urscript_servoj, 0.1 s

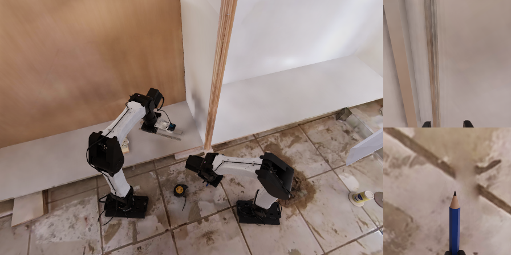R joints 67 94 57 -56 10 102, 125 -88 55, 13 -13 -98, -57 -82 3, 6. L joints -18 100 90 -73 1 86, 329 200 170, 11 -4 -99, -96 25 -12, 27. Camera -184 4 992, 54 1 -84, 4 -100 1
servoj([1.1672, 1.6445, 0.9909, -0.9840, 0.1675, 1.7722]) # right
rq_move(238) # right
servoj([-0.3162, 1.7437, 1.5760, -1.2808, 0.0102, 1.5063]) # left
rq_move(182) # left

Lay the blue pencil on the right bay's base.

servoj([1.1757, 1.6316, 1.0002, -0.9853, 0.1661, 1.7864]) # right
rq_move(255) # right
rq_move(180) # left
